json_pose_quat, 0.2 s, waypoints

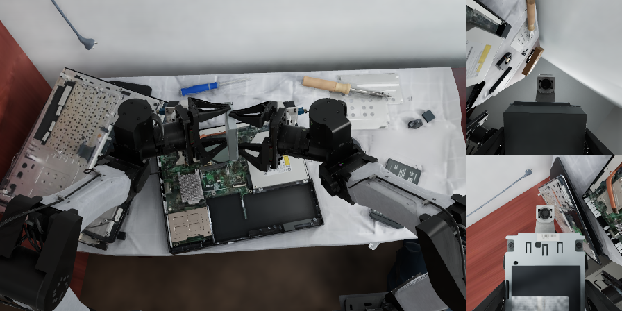R 345 -12 191, 34 92 -21, -52 0 -85, 74. L 366 10 179, 26 -95 -17, 53 -1 85, 75. Camera -5 19 969, 36 -2 -93, -7 -100 0
{"right": {"position": [0.345, -0.012, 0.191], "rotation": [0.627, -0.707, 0.324, 0.049], "gripper": 0.074}, "left": {"position": [0.366, 0.010, 0.179], "rotation": [0.639, 0.705, 0.295, -0.086], "gripper": 0.075}}

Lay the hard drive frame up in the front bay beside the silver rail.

{"right": {"position": [0.346, -0.011, 0.192], "rotation": [0.627, -0.707, 0.325, 0.049], "gripper": 0.033}, "left": {"position": [0.360, 0.019, 0.178], "rotation": [0.635, 0.710, 0.290, -0.091], "gripper": 0.093}}
